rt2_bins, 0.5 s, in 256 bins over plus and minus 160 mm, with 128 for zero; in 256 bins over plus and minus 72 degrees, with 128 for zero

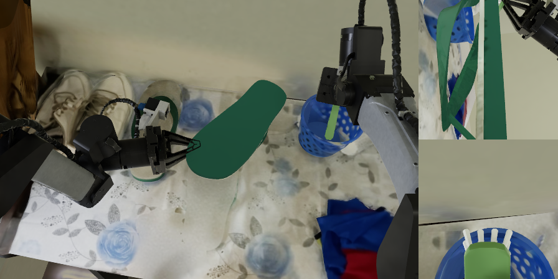R 535 -252 167, 67 -7 -74, -9 -100 1, 25. L 377 20 123, 30 -95 -2, -10 -5 99, 10. Camera -8 -74 799, 51 9 -85, 16 -99 0

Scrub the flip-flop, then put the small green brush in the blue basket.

0 134 127 129 125 124 133 255 129 129 128 128 128 129 255
